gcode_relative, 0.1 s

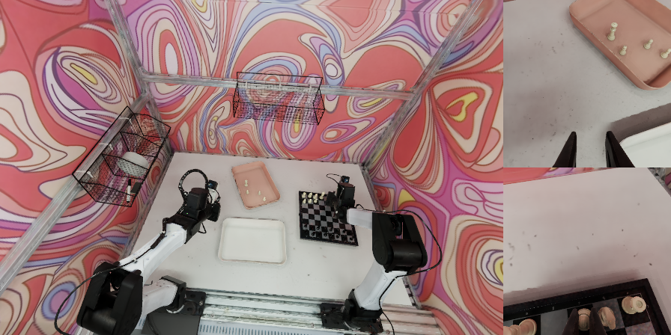R 473 -330 59, 76 -18 -62, -24 -97 0, 10. L 336 218 134, 73 -19 -66, -25 -97 0, 22. Camera -93 53 882, 65 3 -76, 7 -100 3

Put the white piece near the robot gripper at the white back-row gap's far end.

T1 G91 G1 X-0.2 Y-0.7 Z0.6 A0.0 B0.0 C0.0 S5.8
T2 G91 G1 X0.0 Y0.0 Z0.0 A0.0 B0.0 C0.0 S22.7
